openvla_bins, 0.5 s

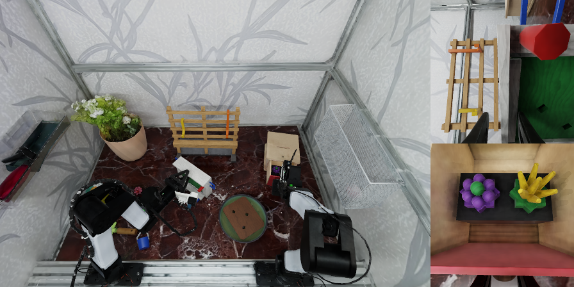R 293 191 931, 11 7 99, 99 12 -12, 24. L -120 133 880, 61 -61 50, 0 64 77, 30. Camera 898, -1 -63 -78

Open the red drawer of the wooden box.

126 135 123 128 128 128 0 128 128 128 128 128 128 83
